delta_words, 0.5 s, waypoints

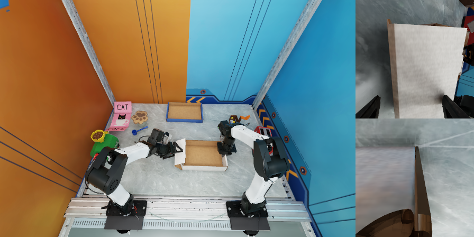R 279 844 402, 0 99 -12, 100 -1 -3, 8. L -10 808 404, 75 64 14, 65 -76 -1, 76. Camera 882, 0 77 64, 100 0 0

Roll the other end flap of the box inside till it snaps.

R down 1 away 1 tipaway 0 close 8 L right 36 down 26 near 3 tipleft 16 close 28
